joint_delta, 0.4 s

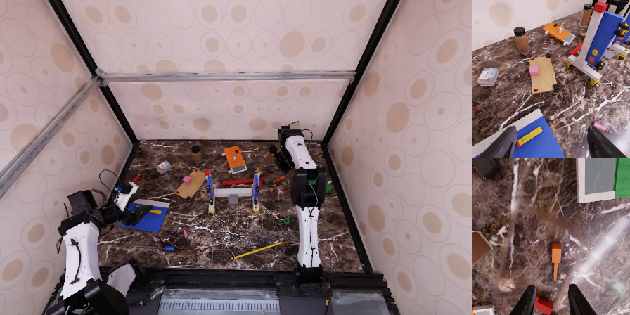R joints 4 137 128 -78 3 67, 475 -282 79, 5 -5 -100, -89 -45 -2, 32. L joints 33 53 42 -53 56 59, 233 294 198, 68 -55 -50, -63 -78 0, 73. Camera -121 -72 885, 64 2 -77, 2 -100 -1

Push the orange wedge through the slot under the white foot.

R498502500496512503499 L500500500500500500501
